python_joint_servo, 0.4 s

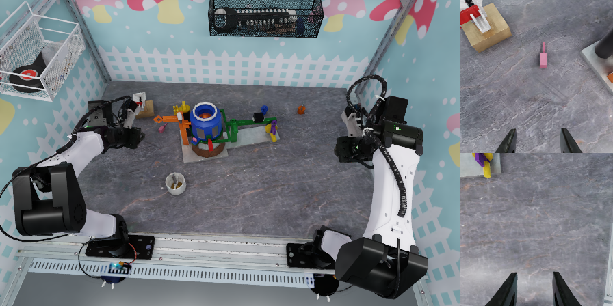R joints -16 62 70 -71 -12 -22, 238 -337 230, 48 8 -87, 15 -99 -1, 32. L joints 9 76 46 -20 16 19, 351 311 112, 64 -18 -75, -28 -96 0, 38. Camera -198 -32 845, 56 2 -83, 5 -100 1
right.servo_j([-0.286, 1.077, 1.228, -1.247, -0.215, -0.379])
right.gripper.move(0.032)
left.servo_j([0.154, 1.331, 0.798, -0.353, 0.286, 0.335])
left.gripper.move(0.038)

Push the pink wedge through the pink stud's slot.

right.gripper.move(0.033)
left.servo_j([0.086, 1.529, 0.794, -0.097, 0.293, 0.309])
left.gripper.move(0.033)
